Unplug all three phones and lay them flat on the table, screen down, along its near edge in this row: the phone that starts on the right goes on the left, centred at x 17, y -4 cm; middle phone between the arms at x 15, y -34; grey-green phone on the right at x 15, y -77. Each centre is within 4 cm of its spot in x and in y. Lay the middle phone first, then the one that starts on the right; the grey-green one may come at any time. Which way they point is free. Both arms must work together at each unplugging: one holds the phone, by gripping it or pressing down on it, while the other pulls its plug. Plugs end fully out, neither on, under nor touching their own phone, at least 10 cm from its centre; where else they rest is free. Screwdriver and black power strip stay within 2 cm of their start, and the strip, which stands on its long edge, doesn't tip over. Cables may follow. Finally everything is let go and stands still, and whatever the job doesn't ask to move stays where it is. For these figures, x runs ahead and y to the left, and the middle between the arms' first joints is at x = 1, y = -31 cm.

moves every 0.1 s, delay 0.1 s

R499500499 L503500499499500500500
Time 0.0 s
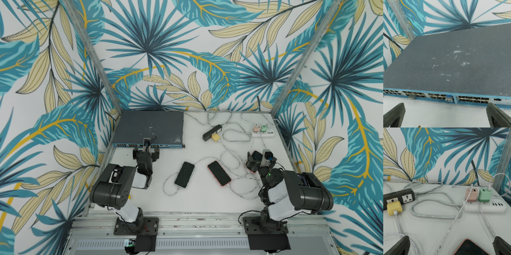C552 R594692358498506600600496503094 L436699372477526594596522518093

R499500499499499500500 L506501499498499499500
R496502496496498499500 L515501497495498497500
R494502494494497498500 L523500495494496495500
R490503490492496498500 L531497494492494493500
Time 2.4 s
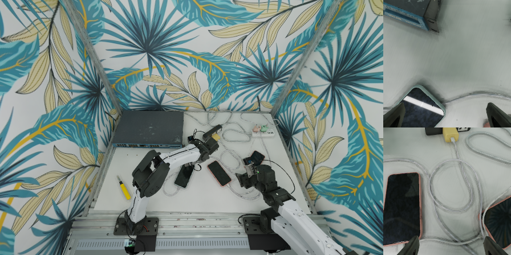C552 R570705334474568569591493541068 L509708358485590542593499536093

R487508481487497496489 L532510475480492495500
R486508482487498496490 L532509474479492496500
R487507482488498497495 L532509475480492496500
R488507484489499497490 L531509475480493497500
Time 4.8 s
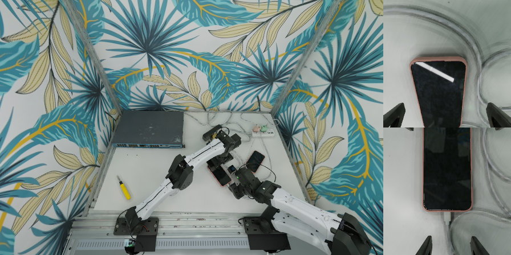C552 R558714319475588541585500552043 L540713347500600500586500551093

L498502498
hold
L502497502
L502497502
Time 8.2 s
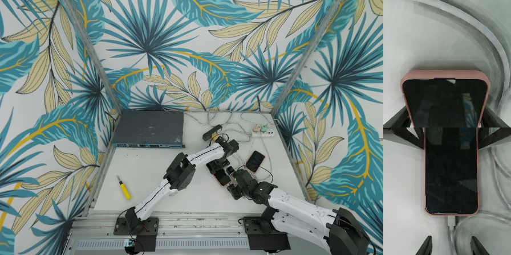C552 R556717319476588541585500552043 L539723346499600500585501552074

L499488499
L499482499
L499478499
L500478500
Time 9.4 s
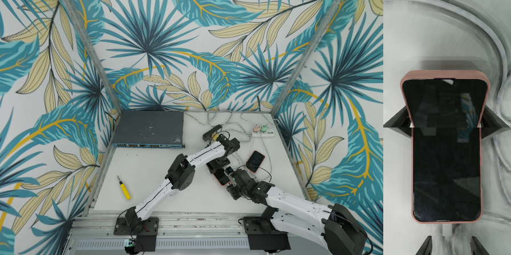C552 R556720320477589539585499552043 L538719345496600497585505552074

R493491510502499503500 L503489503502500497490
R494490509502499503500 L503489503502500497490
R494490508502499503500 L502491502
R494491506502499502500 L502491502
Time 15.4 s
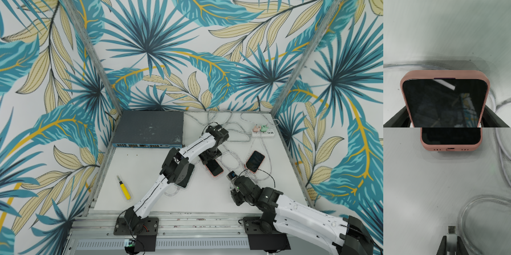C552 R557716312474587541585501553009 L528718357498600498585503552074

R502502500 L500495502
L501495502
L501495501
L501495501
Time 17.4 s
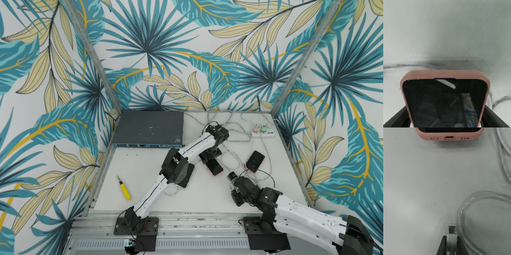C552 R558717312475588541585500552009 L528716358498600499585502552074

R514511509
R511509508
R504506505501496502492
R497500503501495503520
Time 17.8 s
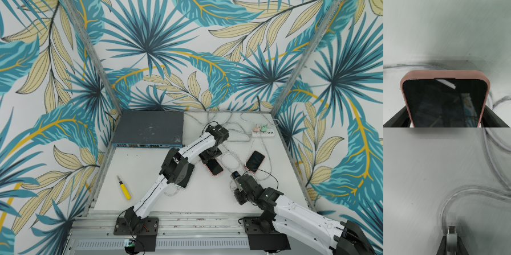C552 R564721315479589541588498548009 L528716358498600499585502552074

R495498502501495503520
R495497502501496503516
R496498501501497502500
R497498500
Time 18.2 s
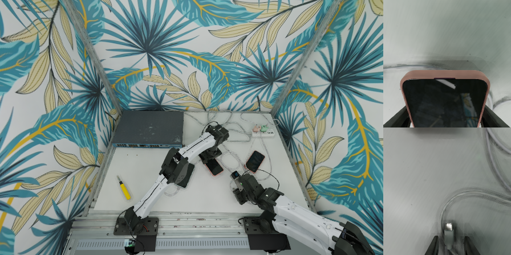C552 R563721315477588542586498551028 L528716358498600499585502552074

R497499500
R497496500499499503500 L500499500500500498490
R497492500499499503500 L500497500
R496480502497500507500 L499489500502501493490
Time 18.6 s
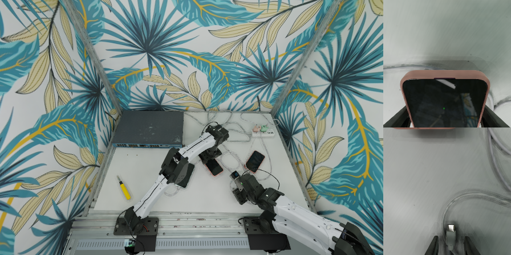C552 R563721315475588541586500552028 L527717357498600499585503552074

R494468503495500510500 L500481501504502488490
R489458507492501515506 L500472501506504481490
R484456507490499519506 L504466506509505476490
R481466506487498521512 L506467510511505472490
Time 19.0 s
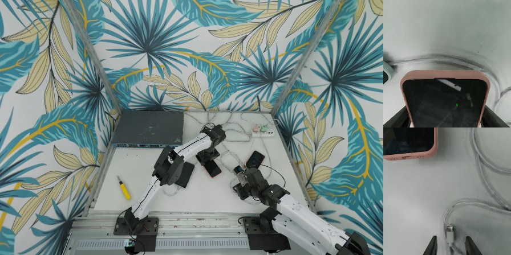C552 R561710320465584541587513548034 L524711354508600501587492549074

R478477505485497523510 L508470511512506470490
R475482505484497524515 L510474510512507470490
R473479508486497526510 L513475510512508469490
R471473514489498527515 L515475511512508468490
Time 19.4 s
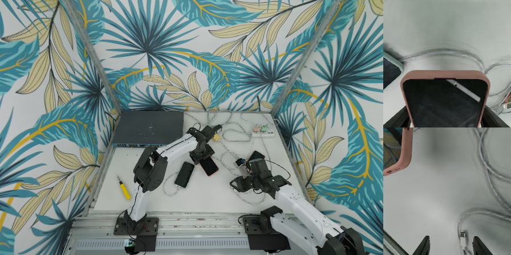C552 R557707322449582526583538541052 L520704353531595509584469545074

R471470517491499528510 L515474511513508468490
R471468519491500529514 L515473511513509467490
R471469519490500529509 L515472511514509467490
R471469519490501529512 L515471511515509466490
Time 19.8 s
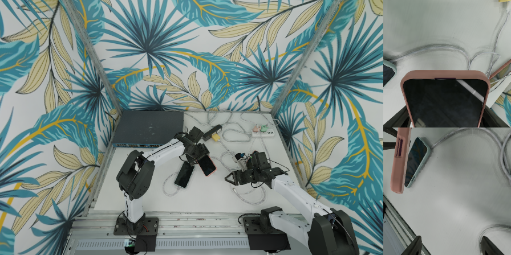C552 R550702327431570519571561534070 L518700353554583513575446538074

R471468519490501529508 L515470511515509466490
R471468519490501529511 L515468511516510466490
R472467521489502529507 L514466511517510465490
R471467521489502529508 L513464509517510465490
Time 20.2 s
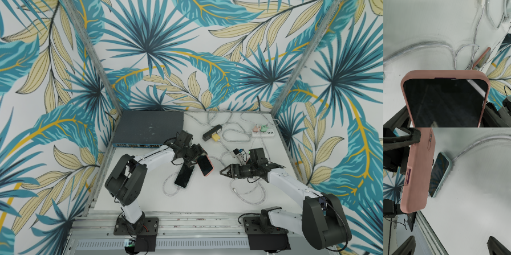C552 R543698332416553514555580523084 L517699353573566517560426531074

R471466522489502529505 L512462508518511465490
R470468520489501529506 L511459507518511464490
R470472516489500528500 L509457507518510464490
R477477509492499521500 L509461505516509471490
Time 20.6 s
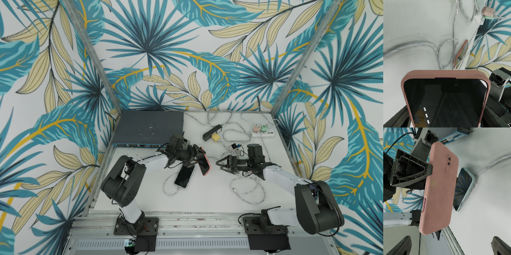C552 R536692339406532514533594511092 L516696353588543519539411522074

R479476509494499519500 L509464504515509474490
R481475510496499517500 L508469503513509477490
R481479508495499516500 L504478502511508479490
R485483506495499513500 L502483501509507483490
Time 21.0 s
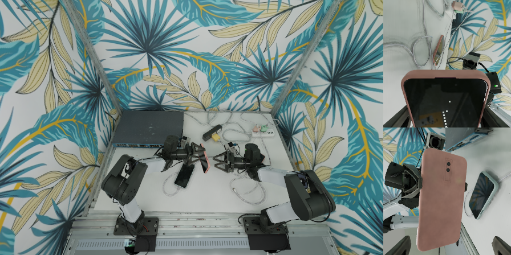C552 R531689342403518514518598503092 L517689354595524518522403512074

R488483504497499511500 L502483500509506485490
R489484504498499510500 L502483500509506486490
R489487502498499509500 L501485500509506487490
R489490502497499509500 L500488500508505488490
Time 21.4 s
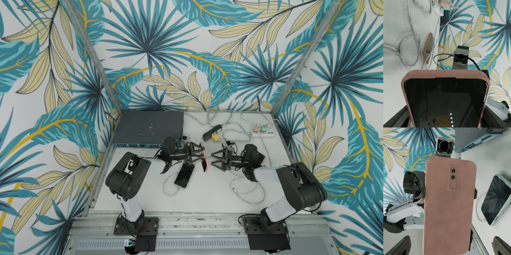C552 R528686344401509514509600500092 L517687354598513517512401508074

R491492502497499507500 L500490499507505490490
R492492502498500506500 L500490499507504491490
R493492502499500505500 L500491499507504492490
R494494502499501504500 L499494499506503493490
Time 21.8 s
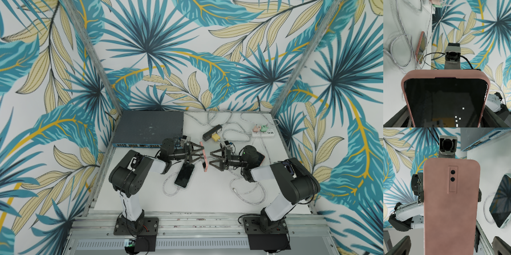C552 R526684344401504513503600498092 L517685354599506515506400506074

R495497502 L500496500505503495490
R496498502 L500497500504503496490
R497499502 L500498500504503497490
R497501502 L500498501504502497490
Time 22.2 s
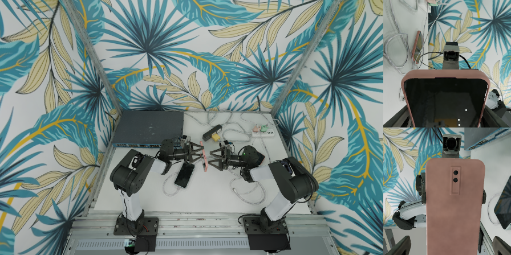C552 R525683344401502513501600497092 L517684354599504514504400505074

R497501502 L500497501504502497490
R498501502 L500494501505501497490
L500492501505501497490
L501493501504500498490
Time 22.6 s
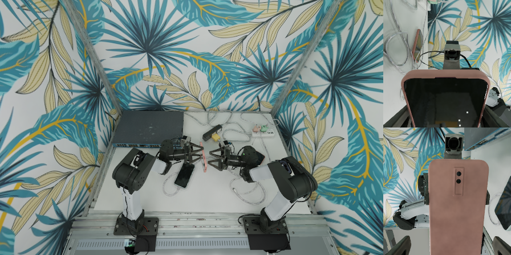C552 R525683345401502514501600496092 L517684354599502513502400503074

L501496501
L501499502
hold
hold
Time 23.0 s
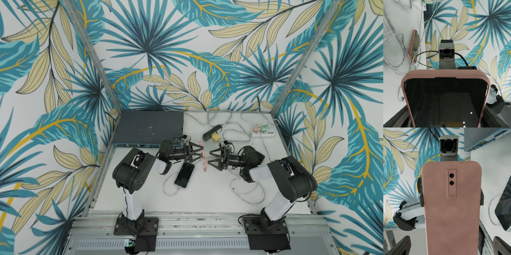C552 R525683345401502514501600496092 L517683354599501513501400501074

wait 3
R496500499
R493500499501499500500
R484500497
R478500498502499500500
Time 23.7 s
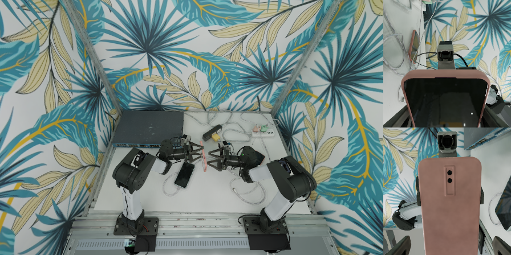C552 R523684344401502512501600495092 L517683354599501513501400501074

R480499499
R485498502
R494497505503502501500
R497496505503502501500
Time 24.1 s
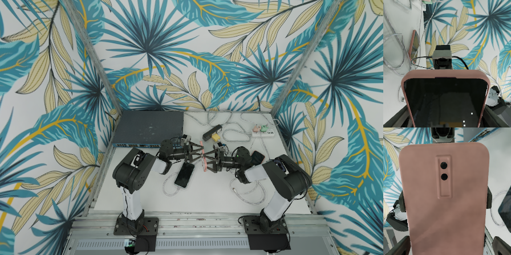C552 R517685342401502511502600495092 L517683354599501513501400501074

R499496505503502501469
R500496504503501500469
R500497503502501500483
R500499502501500500487
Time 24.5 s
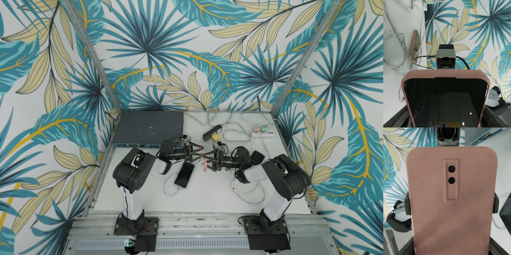C552 R517684343401502512501600497074 L517684354599501513501400501074

R500499502501500500487
R500498502501500500487
R500499502 L500498500500500500520
R500499502 L500499500500500500520
L499499500500500500515
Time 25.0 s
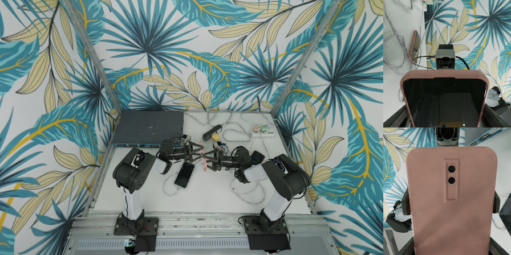C552 R516685343401502511502600496074 L517683355599501513501400501092

R500497501 L499501498
R500495501 L499501498
R501495501 L499502498
R504496501 L495502497
R508496501 L492501497
R518498499502500499490 L478502494
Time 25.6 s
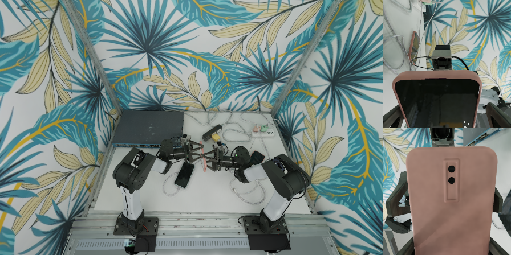C552 R517685343401503512502600496074 L517684355599501513501400501092

R527500498502500496490 L464500492501500501500
R524500494502499496490 L468499491
R513505482501497490490 L474499488507503506500
R503514474500497483490 L479502486512505512500
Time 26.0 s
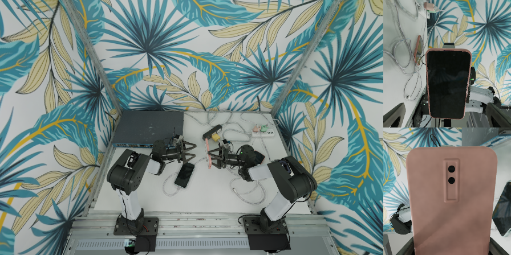C552 R524684347402505517505600500074 L506683356598502518502400501092

R498522467498497477490 L482507484514504517492
R498528467498499473490 L483514485514503520492
R499534470496501470490 L487521486513503521490
R501535473496502469490 L488524488512502522494
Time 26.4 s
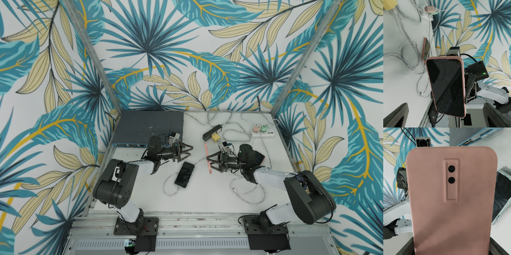C552 R523687338405526515527596503074 L501681352597514517517403483083

R503533473497502469490 L487522491513501522492
R504531473499502469490 L486519491514500523495
R506529474499503469490 L485517492515500523493
R506526475500503470490 L485516492515500523495
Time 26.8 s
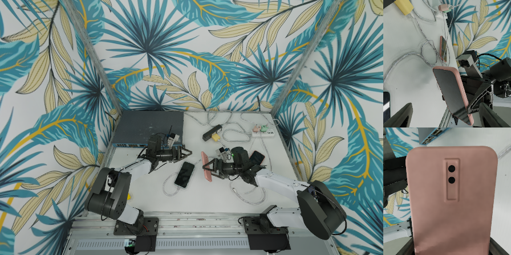C552 R521695330416553515554584502074 L498685350593531521536412469074

R507523477501504470490 L485516492515501522493
R508522479501505471490 L485515492515501522495
R509520479502505471490 L485514493516501522492
R510520481502506471490 L485512493516500523494
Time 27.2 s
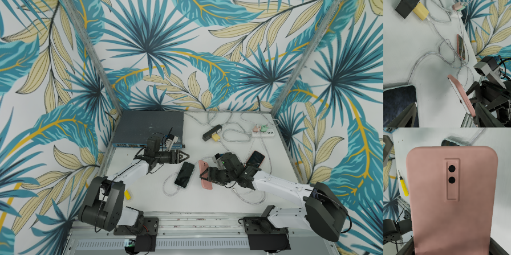C552 R520701322434573517575566505074 L493688349585545529553427457065

R510521481501507470490 L486512492516501523493
R512523481500508470490 L486513492515501523495
R514524481500509469490 L485515491515500523493
R516523481501509469490 L484518490514500523495
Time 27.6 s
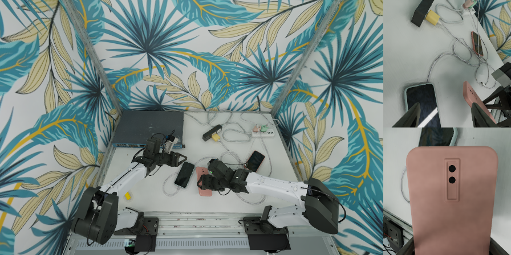C552 R518706315456588519590544507074 L490688348575554538566448445056

R516522482502509469490 L483519490514500523493
R518521481502509469490 L483518492514500523495
R520522483503509470490 L483517492513499522492
R522522486503509473490 L484515493512499521494
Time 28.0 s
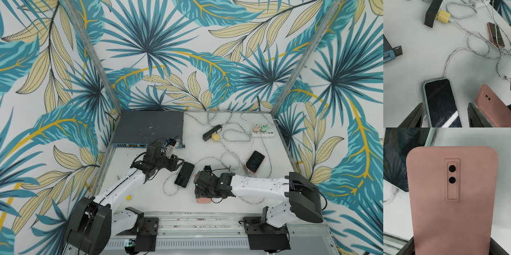C552 R517712309480596521598519507074 L487690346563561548574472439047

R523518490503509477490 L486514494510499518500
R523516495503508483490 L488513495507500515500
R522512499503506488490 L490512495505500512500
R520511500503505490490 L491511496504500510500
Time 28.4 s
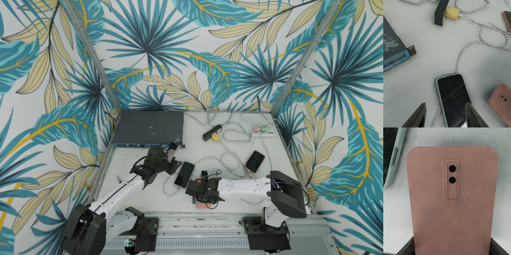C552 R517717306493597523600506503074 L484692345554563555577488438045

R519511499502504491490 L493510495503501509500
R519514498502504491490 L494509495503501508500
R518512498502503492490 L496508495502501507500
R519512498502503492490 L496508494502501506495
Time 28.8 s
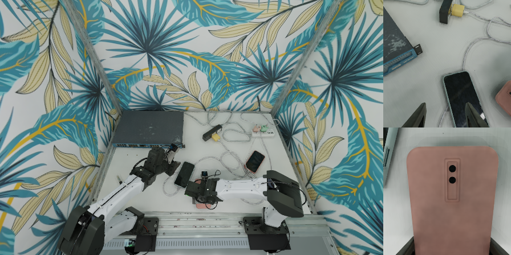C552 R517719306495597523600505502074 L483693345550564558578495438045

R520513498502503492490 L496508495502501506495
R521513498501503491490 L496507495501501505500
R522511497501503491490 L498506496500501504500
R521508497501503492490 L499505496500501503500
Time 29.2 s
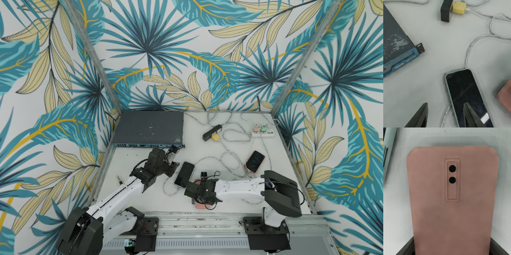C552 R517721307495597523600505502074 L482693345548565560578499438040

R521507498501503492490 L499506496
R522507497501503492490 L499506496
R522507497501503491490 L499505496
R519506498501502492490 L500503497
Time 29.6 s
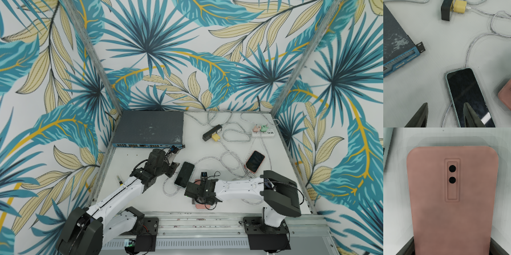C552 R519722306496597524600503501074 L482694344547565559578501438040

R514503498501501494490 L500502498
R510502499501501496490 L499502498
R506501499 L499502499
R503500500
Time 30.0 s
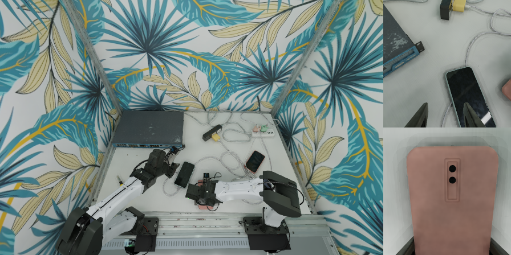C552 R522722306501597525600499499074 L482694344547566559578501437040

hold
hold
hold
hold
R499500500500500500520
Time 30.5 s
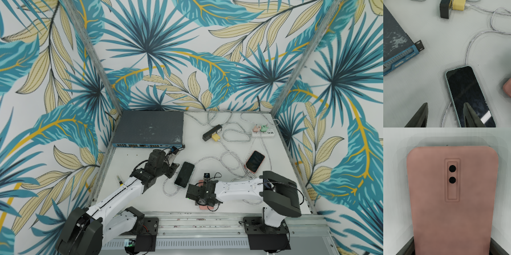C552 R522722306502597525600498499074 L482694343547566559578501437040

R499500500500500500520
R499500500499500500515
hold
hold
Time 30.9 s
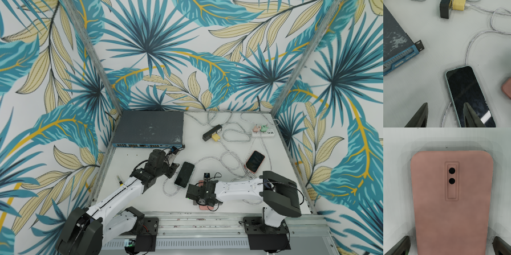C552 R522722306502597526600498499093 L482694343547566559578501437040

hold
R499497499 L502500500
R498494499 L504501500
R498484499 L511501501
R499475499 L517501501
R507465503498501502500 L525501502
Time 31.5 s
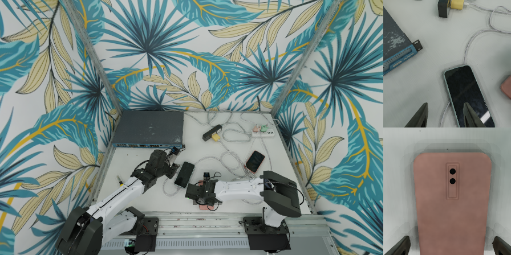C552 R522720307503597526600497499093 L484696342547568557576501435040

R514458507498503502500 L530496506501498498500
R517462507498503502500 L527492509503498497500
R525472512497505501500 L529488512504497496500
R533484515495505500500 L530488512504496495500
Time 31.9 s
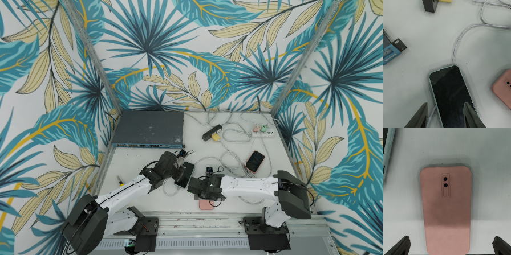C552 R525709309502597526600499495093 L492699341547569555575502434040

R540489519494507501500 L536490511503496496500
R531494511495504501500 L526489510503496496500
R530497508495503501500 L528490511503496496500
R530498510495503501500 L533491510503496496500
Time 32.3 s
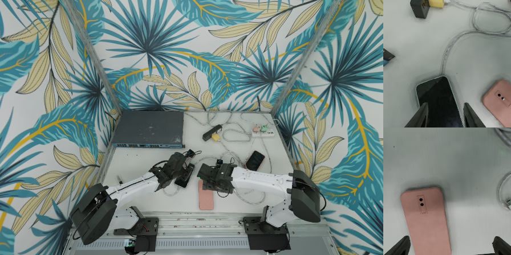C552 R535706316504597523599500486093 L500699341547569555575502434040

R537498515494505502500 L544493509503497496500
R529498511496503502500 L533493509503497496500
R527497509496502502500 L533492510503496495500
R528498510495502502500 L536493510503495495500
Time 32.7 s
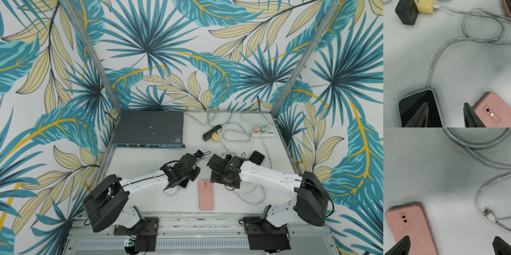C552 R545705322505598520598500478093 L511700342547569555574502433040

R535498515495504503500 L546494509503496496500
R527498510496503502500 L536494507503497496500
R525498508496501503500 L534495508502496496500
R526498510496501503500 L536496508502496496500
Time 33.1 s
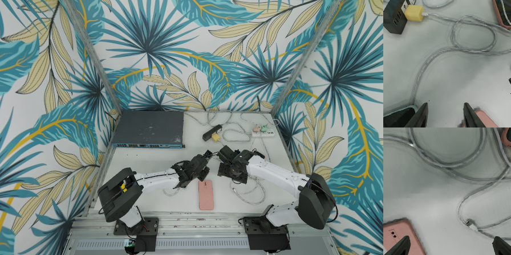C552 R555704328506599516596499470093 L522701342547568556574503433040

R533497516496504504500 L546498508502496496500
R524496511497503503500 L535498505502497497500
R520494512497501504500 L534498506501496497500
R521493516498502505500 L536499507501496497500
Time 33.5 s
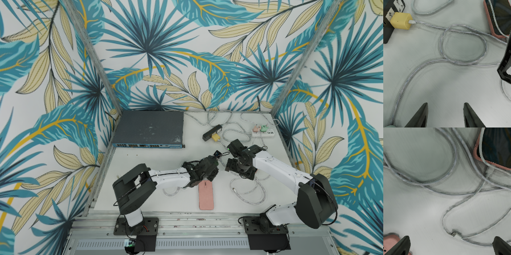C552 R565704333507599511593498463093 L534702343548568556574503433040

R529492523498504505500 L545501506501497497500
R521495516498502504500 L532504503
R519497515497501504500 L530506502
R521496516497502504500 L532506503500497500500
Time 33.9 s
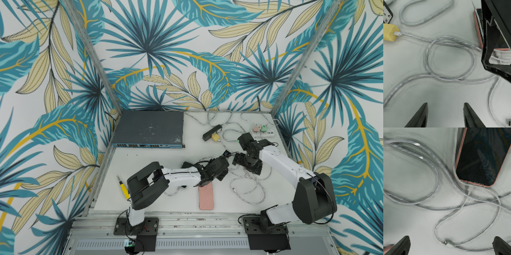C552 R575703339506599509590499456093 L546703343549566557574502433040

R528495522497505504500 L542507504500497500500
R521496517498503504500 L531507501
R520496516498502504500 L528509501
R523496516497503504500 L529510502500497501500
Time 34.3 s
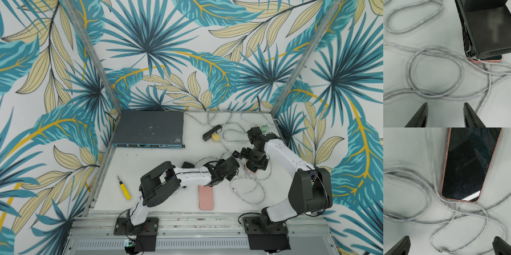C552 R584702345505600506586498449093 L557704344550566557574502433040

R529495522497505505500 L538510503500497500500
R522496516498503504500 L528510501
R520497515498502504500 L524511500
R522497516497503504500 L522511501499497502500
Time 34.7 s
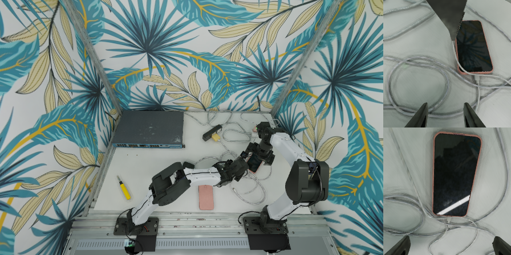C552 R594701351504600502582498443093 L568706344550565557574502433040

R529496522497505504500 L529510502500497501500
R523497516498504504500 L521510500
R515506513498503504500 L519512498
R509512511498502504500 L518512500499498502500
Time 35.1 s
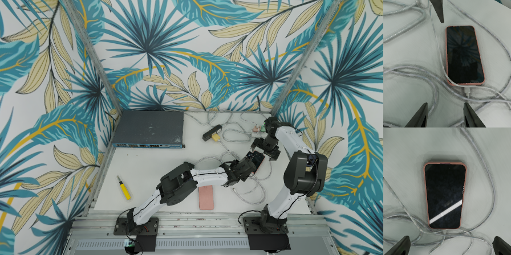C552 R604700358504600500577497437093 L576707344550565557574502433040

R508516515498502504500 L520511501
R507514514499502504500 L516512500
R503512512501502503500 L511512499499498502500
R499510511503500503500 L509511499499498502500
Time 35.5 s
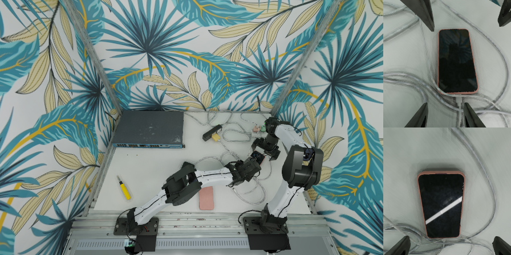C552 R606706360502600495576495435093 L582708345550565557574502433040

R496511510504500503500 L508510499
R496512509503500503500 L507509499
R495514506502500503500 L506509499
R495514503501500503500 L506510499
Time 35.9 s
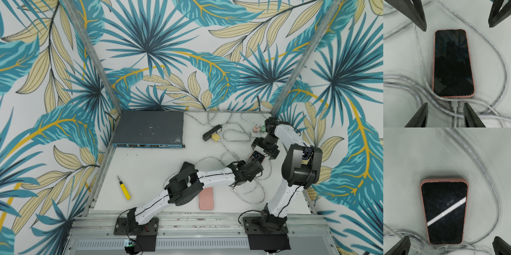C552 R606707363502600497576497435093 L584709345550566557574502433040

R495514502501500503500 L506509500
R494514503501500503500 L506510499
R494512503501500503500 L505509499
R494510502501500503500 L503509499
